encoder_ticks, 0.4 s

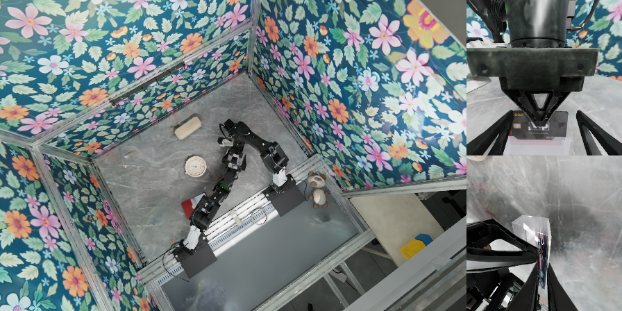R joints 11 109 81 -70 -16 -32, 301 -201 72, -20 24 -95, 63 -71 -31, 14. L joints -64 130 63 60 -14 -2, 285 -193 82, 64 -76 -14, -76 -64 -1, 94. Camera 51 -19 1388, 18 -12 -98, -54 -84 0
2174,3284,2970,1249,1863,1686,14,1323,3532,2760,2727,1883,2029,94

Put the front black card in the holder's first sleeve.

2176,3288,2975,1241,1856,1676,9,1325,3508,2726,2737,1871,2027,95
